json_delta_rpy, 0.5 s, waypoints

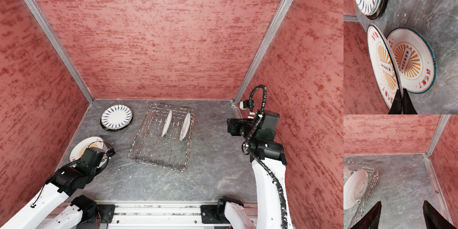R 326 -354 295, 85 -1 -53, -1 -100 0, 59. L 204 328 126, 58 42 -70, -54 -45 -71, 5. Camera -53 -61 799, 63 -1 -77, 0 -100 1

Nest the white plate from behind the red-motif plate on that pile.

{"right": {"rotation": {"roll": -0.1, "pitch": 0.1, "yaw": 0.0}, "grip": 0.64}, "left": {"position": {"x": 3.6, "y": 26.2, "z": -60.3}, "rotation": {"roll": 8.0, "pitch": -4.1, "yaw": 1.9}, "grip": 0.00}}
